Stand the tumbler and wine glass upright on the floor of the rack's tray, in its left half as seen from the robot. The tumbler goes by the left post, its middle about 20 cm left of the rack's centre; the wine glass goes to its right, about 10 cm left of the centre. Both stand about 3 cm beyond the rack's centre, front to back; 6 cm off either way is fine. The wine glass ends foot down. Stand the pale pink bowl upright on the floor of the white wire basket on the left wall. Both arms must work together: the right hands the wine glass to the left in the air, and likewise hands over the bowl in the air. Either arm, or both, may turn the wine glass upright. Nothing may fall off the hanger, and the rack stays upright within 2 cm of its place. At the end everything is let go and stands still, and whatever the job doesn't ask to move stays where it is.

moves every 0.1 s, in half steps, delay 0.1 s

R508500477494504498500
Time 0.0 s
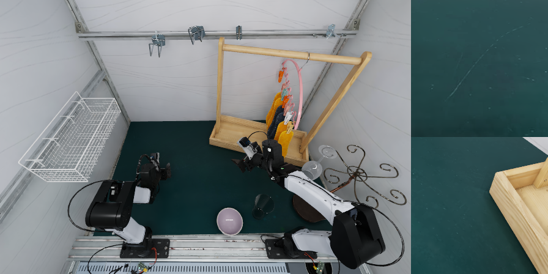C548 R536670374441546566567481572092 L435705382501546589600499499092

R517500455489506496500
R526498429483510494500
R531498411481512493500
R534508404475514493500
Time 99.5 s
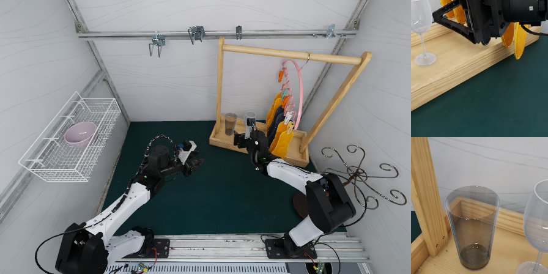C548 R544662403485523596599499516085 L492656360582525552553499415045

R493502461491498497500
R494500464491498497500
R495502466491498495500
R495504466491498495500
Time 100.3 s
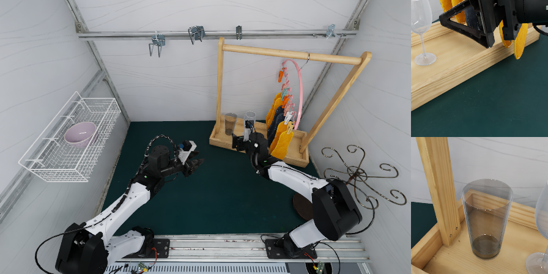C548 R541661398482525595598499519085 L492656360582525552553499415045

R503506480493500495500
R503504480493500495500
R503504480495500496500
R503504482495500496500
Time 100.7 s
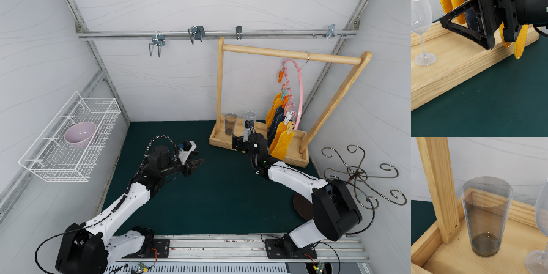C548 R541661397482525595598499518085 L492656360582525552553499415045

R503502482495500496500
R503502482495500496500
R503502482495500496500
R503502482495500496500
R503502482495500496500
R503502482495500496500
R504502484
R503506491
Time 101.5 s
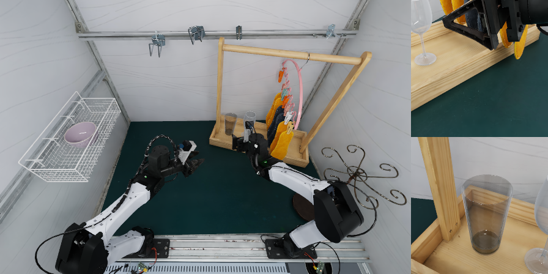C548 R541661396482526595598499519085 L492656360582525552553499415045

R502508494
R501508498
R498506499
hold
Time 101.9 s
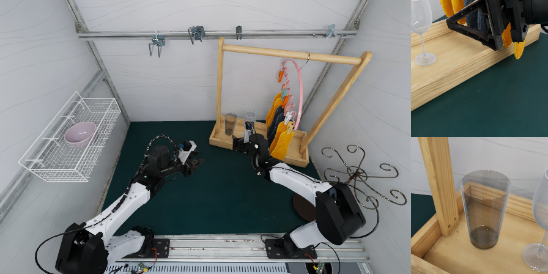C548 R541661395483527595598498518085 L492656360582525552553499415045

hold
hold
hold
hold
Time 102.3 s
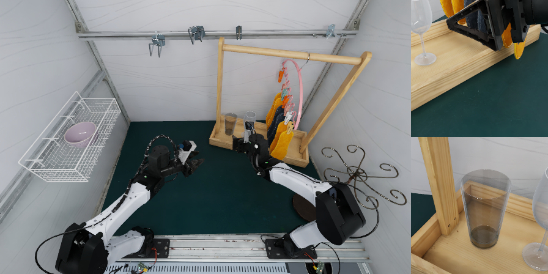C548 R541661395483527595598498518085 L492656360582525552553499415045

hold
hold
hold
hold
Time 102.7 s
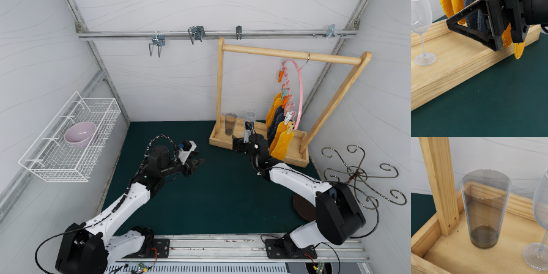C548 R541661395483527595598498518085 L492656360582525552553499415045

hold
hold
hold
hold
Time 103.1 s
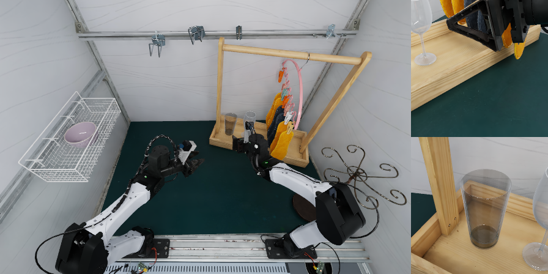C548 R541661395483528595598498518085 L492656360582525552553499415045

done
